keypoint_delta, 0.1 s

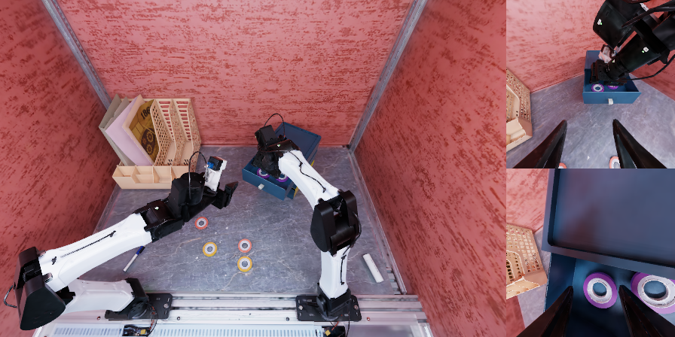R 46 685 571, -12 86 50, 88 32 -35, 60. L -85 583 430, 50 36 79, 84 1 -54, 60. Camera 881, 0 77 64, 100 0 0

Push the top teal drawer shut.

R507474490496488508487493515 L500500500496500502504500497
